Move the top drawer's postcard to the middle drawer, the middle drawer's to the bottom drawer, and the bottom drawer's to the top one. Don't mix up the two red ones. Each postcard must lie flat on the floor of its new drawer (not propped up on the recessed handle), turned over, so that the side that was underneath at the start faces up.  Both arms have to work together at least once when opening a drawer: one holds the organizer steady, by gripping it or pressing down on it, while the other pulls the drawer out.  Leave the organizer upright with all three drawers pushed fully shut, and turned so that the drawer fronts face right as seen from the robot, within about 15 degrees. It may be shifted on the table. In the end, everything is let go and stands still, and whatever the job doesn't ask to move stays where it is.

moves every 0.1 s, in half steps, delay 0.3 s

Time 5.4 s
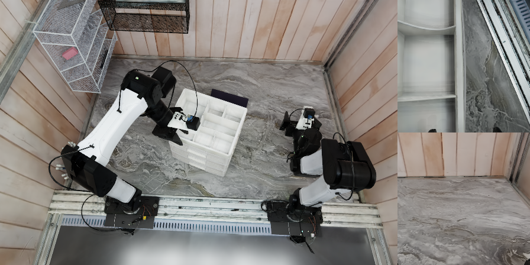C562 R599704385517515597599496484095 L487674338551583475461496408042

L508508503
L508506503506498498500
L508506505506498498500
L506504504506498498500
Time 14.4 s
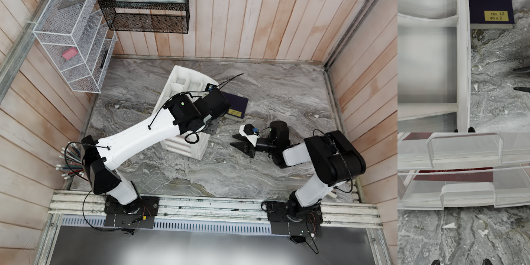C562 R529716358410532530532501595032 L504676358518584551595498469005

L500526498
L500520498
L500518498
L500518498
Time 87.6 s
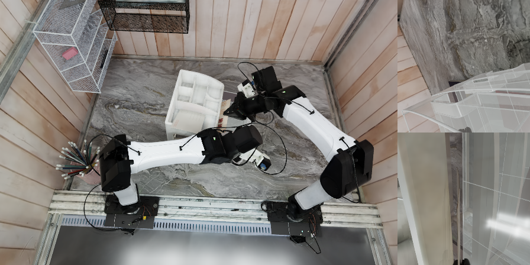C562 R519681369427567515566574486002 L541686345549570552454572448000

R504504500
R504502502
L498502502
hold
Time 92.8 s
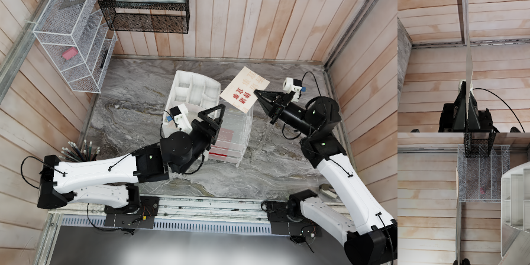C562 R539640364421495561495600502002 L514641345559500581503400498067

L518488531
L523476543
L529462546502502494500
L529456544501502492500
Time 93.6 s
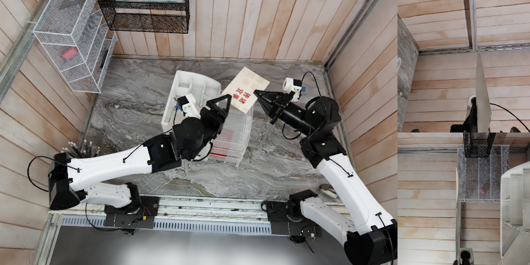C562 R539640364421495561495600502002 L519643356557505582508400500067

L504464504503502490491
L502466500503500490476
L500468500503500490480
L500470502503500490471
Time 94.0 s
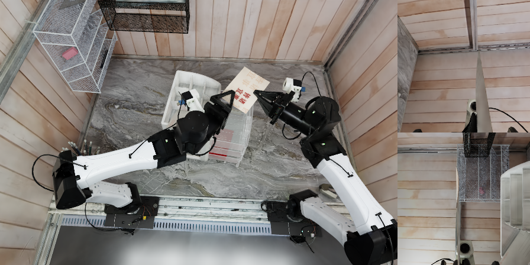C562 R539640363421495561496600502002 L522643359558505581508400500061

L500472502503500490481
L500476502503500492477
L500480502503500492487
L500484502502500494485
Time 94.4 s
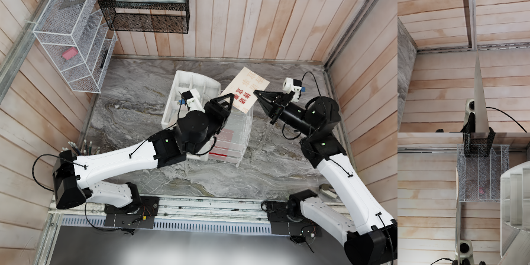C562 R539640363421495561496600502002 L522643359558504581508400500027

R500492498 L500488502502500496493
R500492498 L500490502
R500492500 L500490502
R502492500 L500490502498500494500
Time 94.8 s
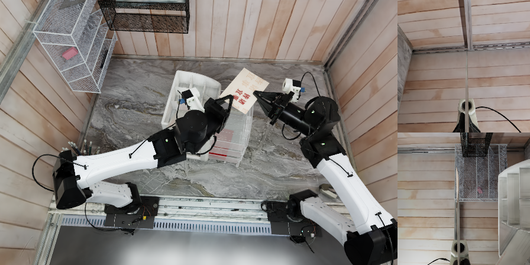C562 R539641364421496561496600501002 L522641359559502581506400498002

R502492500 L500490502498500494499
R502492500 L500490500498500494499
R500492498 L500490500500498494499
R500492498 L498490500500498494499
R500492498 L498490500500500494499
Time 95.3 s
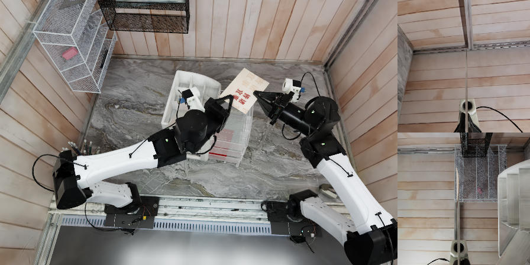C562 R539641364421497561496600501002 L522641359559502581507400498001

R500492498 L500490498
R500492498 L500492498
R500492498 L500492500
R500492498 L500492500
R500492498 L500492500
R500494498 L500492500
R500494498 L500492500
R500494498 L500492500
R500494498 L498494500
R500496498 L498494500
R500496498 L498494500
R500496498 L498494500
L498496500
L498496500
L498496500
hold
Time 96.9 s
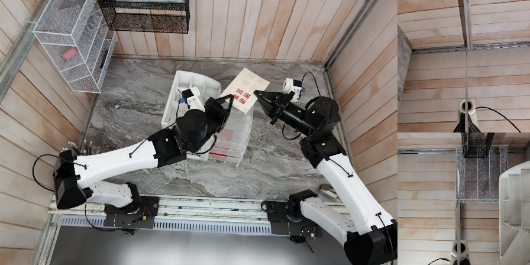C562 R539640364421496561496600501002 L522641359559502581506400498001

R500498500500500500527
R500498498500500500527
R511506491496500500540
R523518487492500499525 L500520498503498518499
R546526469490500499515 L500526500501498520499
R565538456488500497500 L500526498501500520499
R560564460499492484482 L500522496508500528499
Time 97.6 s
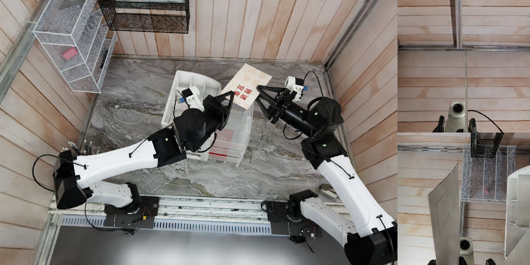C562 R539637362421491561495600507043 L522637359559497581495400499001

R542582471508484471482 L498516492516500533499
R515600491531474452489 L493506486531500554499
R500610506548470439500 L487496481547500571499
R495608512566466432500 L482492475560500592499
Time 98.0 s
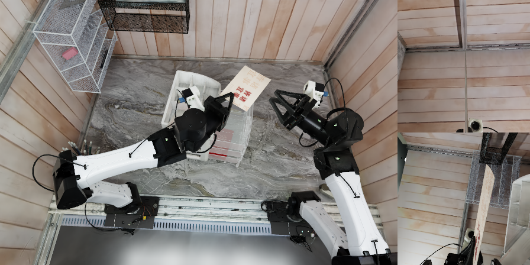C562 R551634355423487563498598518039 L522639359559500581503400497001

R495604512578466427500 L484490469571502606499
R499598510584468429500 L484492469573502612499
R498596506584470429500 L482498473575500614499
R500590506584470429500 L482502475573500616499
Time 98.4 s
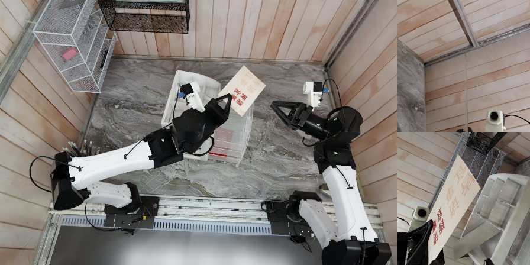C562 R552646356414496551523586545034 L520638357559501581534409476001

R502590506588470428500 L482502475573500616499
R502606498576470433466 L483500479575500616499
R499622488566470438466 L483500481575502614499
R490634463541474453487 L485504487575504614499
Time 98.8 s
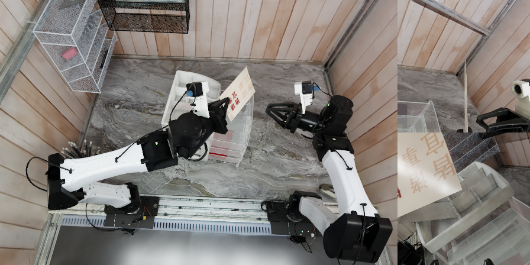C562 R550656359409508541540546579034 L518635352560503580571451449001

R482638443520478467500 L487502491575506614499
R468630436501484480500 L490502493575508614499
R456616443489488489500 L492500493575510612499
R438578468486494495500 L491500491577512615499
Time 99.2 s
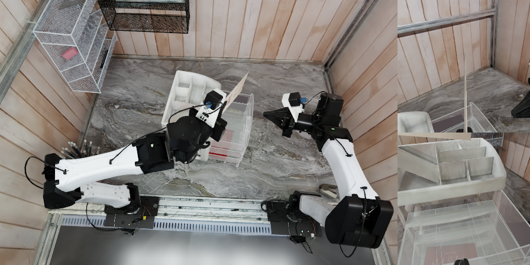C562 R550669358409521535536501593000 L516634349559506580579514440001

R425548493486500497500 L491498489579512617499
R417528513484506499500 L493498488577512613499
R413522525482512501500 L493496490573512608499
R414528531478514501500 L496498492558508587499
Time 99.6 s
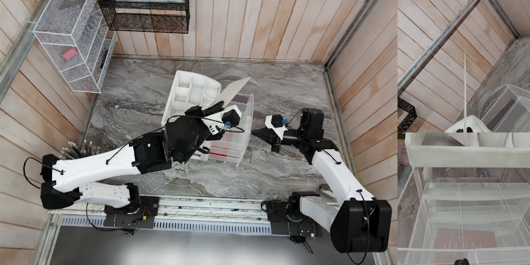C562 R540684349407526527526494596000 L515634349560509580552571453001

R414532533476516501500 L496498492544506565499
R424530533476516500500 L498498494527504540499
R432522534480516499500 L498500496515502523499
R450514533484516499500 L500498496507502510499
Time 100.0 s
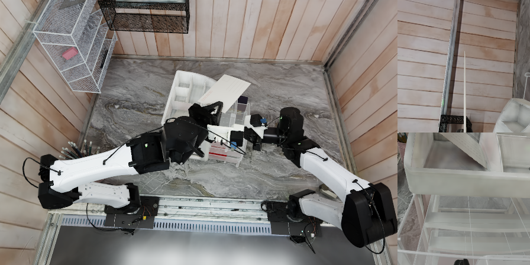C562 R524684351406526524522492597000 L514634347559512580507598480001

R462514528486516499500 L500496496
R473518522484514499500 L500496496
R475522518484512497500 L500496496
R485524515484510497500 L500496496
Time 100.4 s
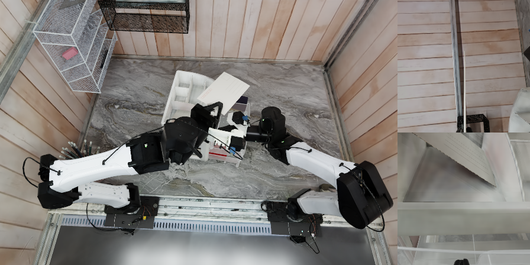C562 R511684354407526526525494597000 L514634347559514580492599489001

R491524513484508497500 L500498496
R516524507484506497500
R536522504484506497500
R575524509484504495500 L512504503498494500499
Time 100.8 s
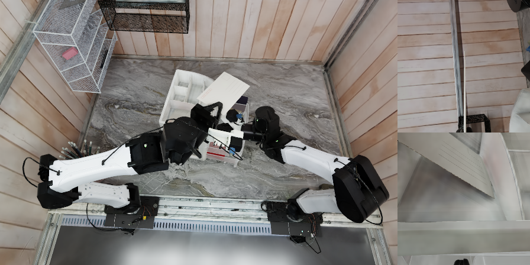C562 R508684355407525527527494596000 L514634347559513580492599489001

R609526507482500495500 L524508506496490500499
R631540508480496493500 L557520514492480502499
R632556502476488494500 L582538523486470507499
R628562498472482494500 L602552530483460509499
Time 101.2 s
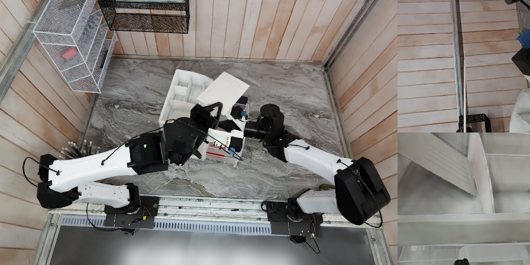C562 R514681359408523532531493595000 L514633347559513580493599489001

R624552498474478498500 L602562532481452511499
R618542499474478502500 L574576531481456509499
R614542489472478506500 L546594529481460509499
R582540473471480510500 L508618526481468509499
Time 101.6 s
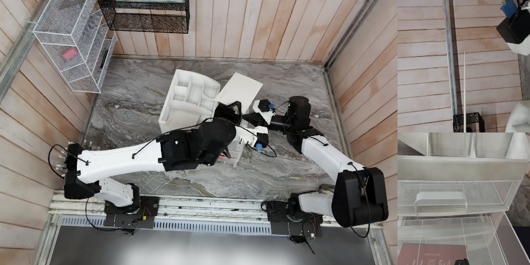C562 R538683367410527535534490593000 L530636349548519586492598483001

R556534458471482514500 L495628522481476509499
R523524448471484516500 L487644521481480509499
R501514450471490516500 L489660523479482509499
R491508454471494518500 L492666527479484511499
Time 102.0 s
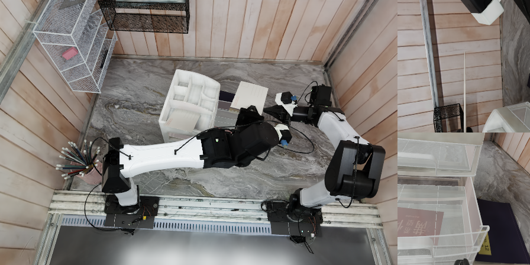C562 R558687375411531532529488595000 L539648353533529590493596472001

R492506464471498518500 L494660526479486511499
R492504468471500516500 L495628518482490507499
R492506472471500516500 L497598514486492505499
R494508474471500514500 L499566510490494503499
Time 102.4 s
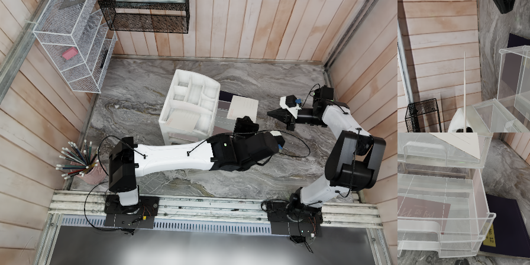C562 R560688372409532527524487596000 L538667355524537589492593464001

R495508478475500512500 L497550510494496502499
R497508482480500507500 L497542508494496504499
R497504488488500505500 L495542508494498506499
R500504492492502502500 L495540508494498506499
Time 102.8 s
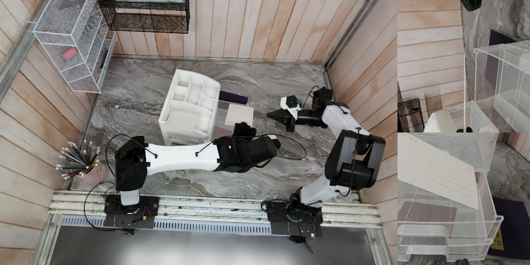C562 R559688370407529524523494597000 L538676356521542588493591459001

R502504496 L495540508497498508499
R502504498 L495536508497498508499
L496526504498500506499
L498512500
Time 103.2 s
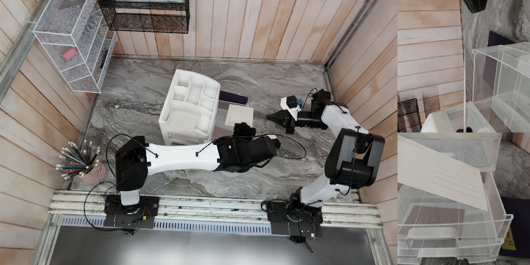C562 R559689369407528522523500597000 L537678356521542588494590458001

hold
L502494500
L500494500
L500494500
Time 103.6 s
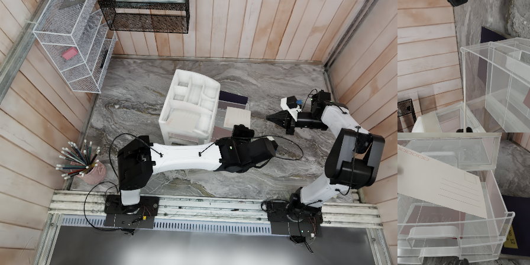C562 R559689368407528522524502597000 L537682357519544588491590457001

L500494500
L500496500
L500496500
L500496500
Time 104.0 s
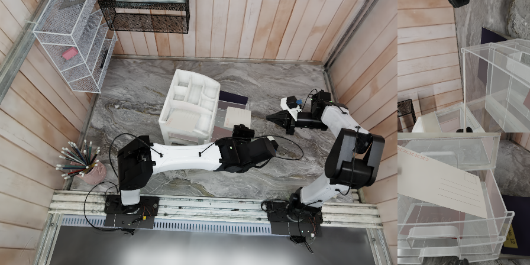C562 R559689368407528522524502597000 L537682357520544588491590457001

L500496500
L498496500
L500496500
L500496500
L500496500
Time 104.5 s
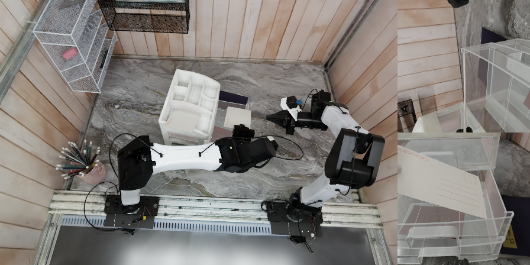C562 R559689369407528523524501597000 L537682357520544588491590457001

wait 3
L494500502498498498499
L488502507
L477510513494496500499
L467518520490494501499
L465526520488492501499
L467534516488490501499
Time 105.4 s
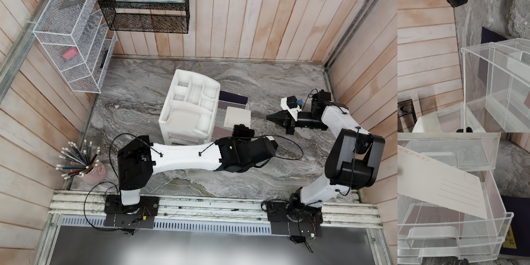C562 R559689369407528523524501597000 L537682358519544588491590457001

L475542510488490501499
L480548505490490501499
L484552503490490501499
L488560503490488503499
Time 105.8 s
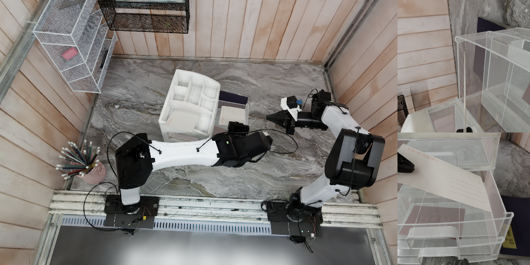C562 R559689369407528523524501597000 L532685362515548586492588453001

L490560503490490505499
L492556502490492507499
L492536504492494506514
L492522506494496504511
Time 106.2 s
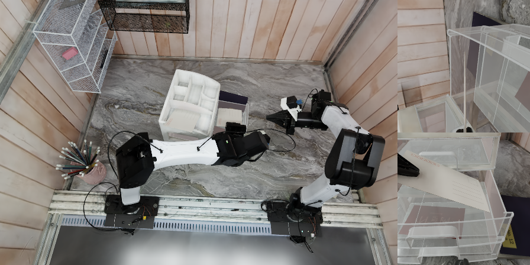C562 R559689369407528523524501597000 L531689362513550586497587450001

L495518508488496505524
L499514508480498505516
L500520504470498506516
L498532498462498506507
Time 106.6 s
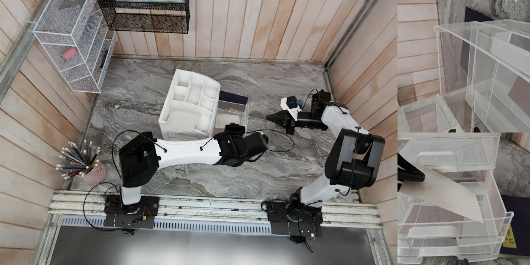C562 R559689369407528523524501597000 L530692363510552585497585448016

L491552489456500509500
L485566483453500511500
L479572479451500511500
L479570477451500511500
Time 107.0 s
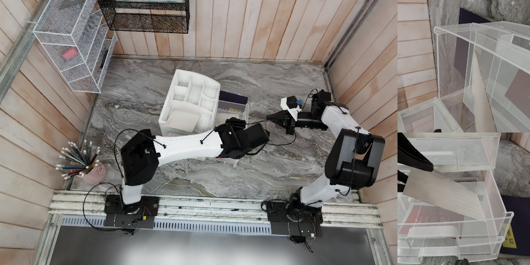C562 R559689369407528523524501597000 L530691365510561579498579439034

L478566475450500509500
L480562473452500509500
L484556471454500509500
L486550467454500509500
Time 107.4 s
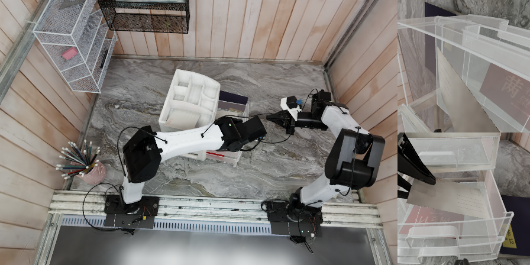C562 R559689369407528523524501597000 L527698364508576564496565424034

L488542461458500509500
L485534457460500508500
L485528457464500508500
L488524461466498508500
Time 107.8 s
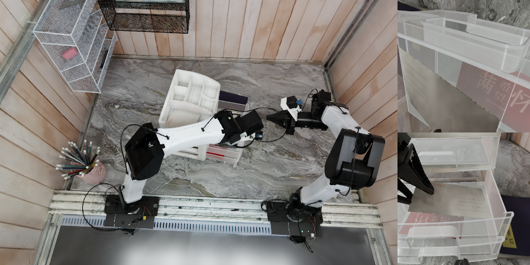C562 R559689369407528523524501597000 L525704361507588547495547412034

L490516469474498508500
L490510475482498507500
L493488478493498508500
L495466480502498508500
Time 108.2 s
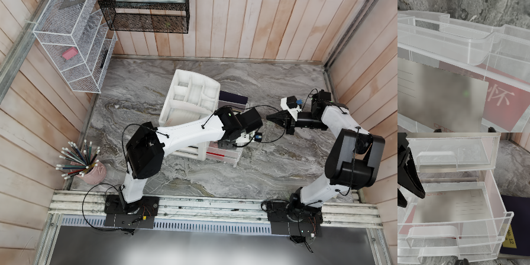C562 R559689369407528523524501597000 L525704356507593537494537407034

L503440478518498505500
L502428474534498504500
L496438464536506502500
L488444465534514498500
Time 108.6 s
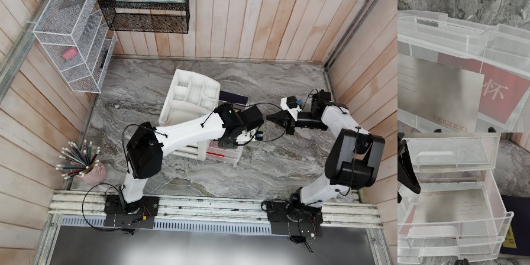C562 R559689369407528523524501597000 L525700355507593535495536407034

L481450455540530492500
L486454441545546489500
L496452430553560485500
L513442425557566478500
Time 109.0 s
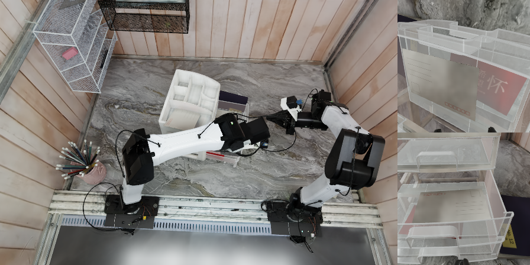C562 R559689369407528523524501597000 L526692349511587549489550414034

L519446447551556479500
L522452463543544481500
L523466485529526488500
L518480495518512495500
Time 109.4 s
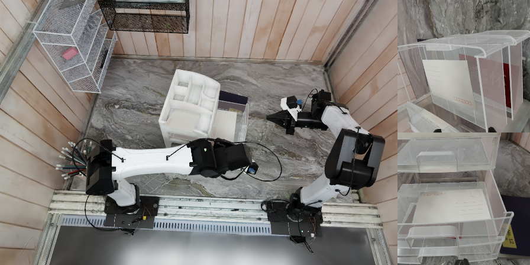C562 R559689369407528523524501597000 L523687335534573559469568433034

L514488499510504497500
L508496498506502500500
L506498498
L504500498
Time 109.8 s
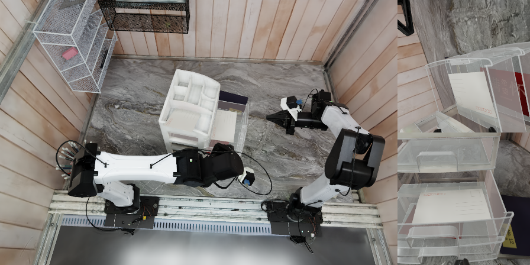C562 R559689369407528523524501597000 L525682333547562563466578448034

L502502498
L502504498
L500504500
L500506500
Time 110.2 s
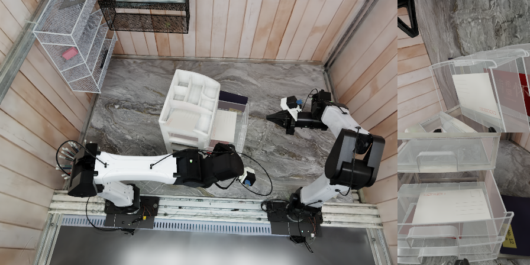C562 R559689369407528523524501597000 L526681332548561563466579449034

L500506500
L500506500
L500506500
L500506500
L500504500
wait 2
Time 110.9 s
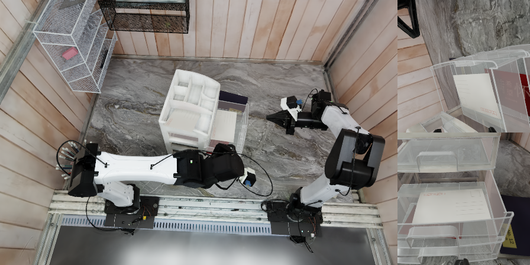C562 R559689368407528523524501597000 L526681332548561564466579450034

hold
R491506491
R485514481
R467528458502504500500
R453536447504506500500
R442542439506508498500
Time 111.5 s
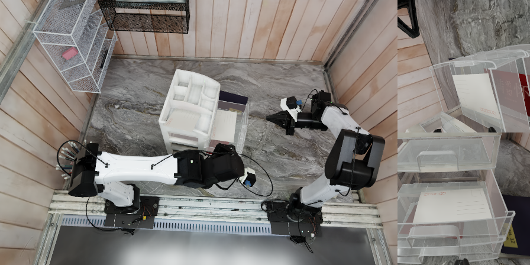C562 R559690367407528523524502597000 L526682332547561564465579450034

R445538453508510498500
R444534469510512497500
R440530478510514499500
R428512504510512499500
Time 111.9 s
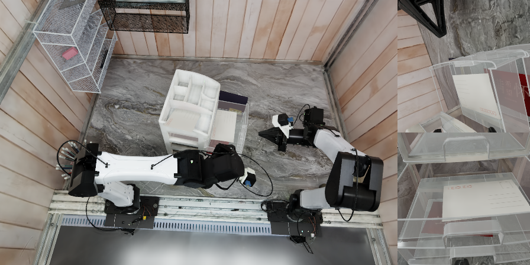C562 R550698352407529523526505597000 L526682332547561564465579450034

R422496529512514501500
R413478556514514503500
R410478562512516503500
R406476562512516505500
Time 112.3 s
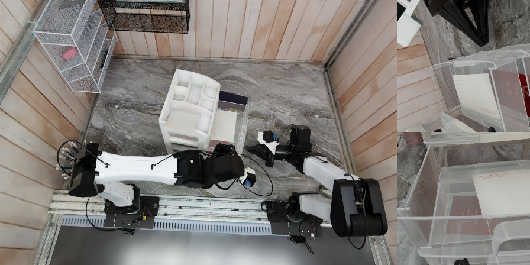C562 R539706344408531522525506597000 L526682332547561564465579450034

R404470566514516505500
R408460568516516507500
R416458565517516509500
R429460557517516509500
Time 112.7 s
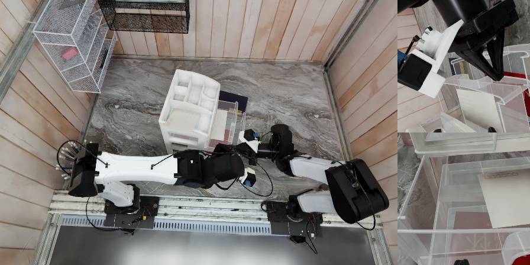C562 R525708346408534521525507597000 L526682332547561564465579450034

R439464550517514509500
R449466543515512509500
R454468541515510509500
R462468536513508511500
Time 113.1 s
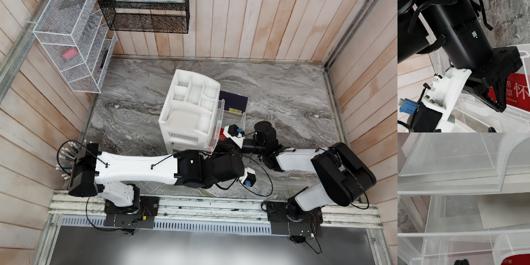C562 R513707351409534524528506596000 L526682332547561564465579450034

R466468532513506511500
R488468525513506509500
R505466518513504509500
R539462520512502503523
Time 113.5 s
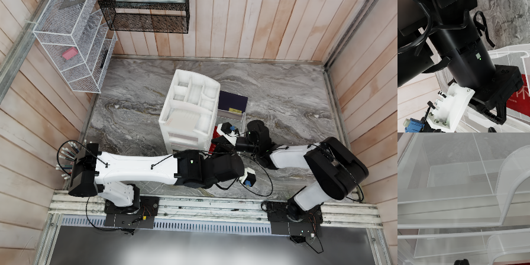C562 R508707353410534526530505595000 L526682332547561564465579450034

R569458518510498499523
R589462518505490490516
R591476514501482482500
R587484513496476474500
